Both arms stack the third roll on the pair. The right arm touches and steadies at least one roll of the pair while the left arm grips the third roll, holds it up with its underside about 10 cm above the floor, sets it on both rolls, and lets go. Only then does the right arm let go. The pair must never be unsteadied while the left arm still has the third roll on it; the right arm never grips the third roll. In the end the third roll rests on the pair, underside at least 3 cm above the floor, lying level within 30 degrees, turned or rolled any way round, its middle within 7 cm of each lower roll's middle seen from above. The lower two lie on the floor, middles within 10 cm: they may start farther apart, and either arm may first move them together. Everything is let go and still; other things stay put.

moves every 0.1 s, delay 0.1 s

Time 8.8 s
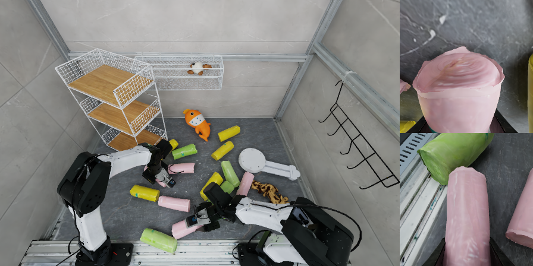C550 R495697286434573485469491595043 L446700342484598508442498419055

R481500509504534500500 L500499500500500500491
R487500514504528500500 L500499500500500500491
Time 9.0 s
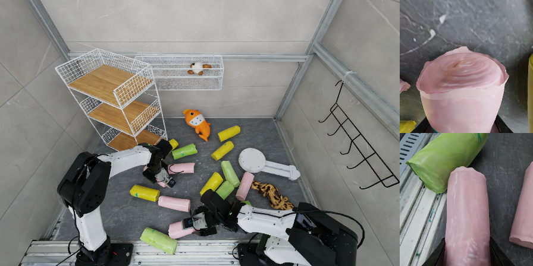C550 R491697284432573492480491598043 L446700343484598508442498419050

R494500518504521500500 L500499500500500500491
R500500519504515500500 L500499500500500500491
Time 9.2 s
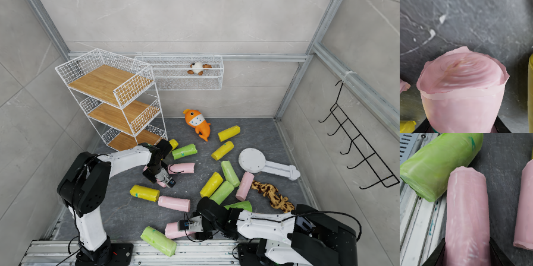C550 R489697283432574499489492599043 L446700343484598508442498419047

R500500517505510500500 L500499500500500500491
R501500514505508500500 L500499500500500500491
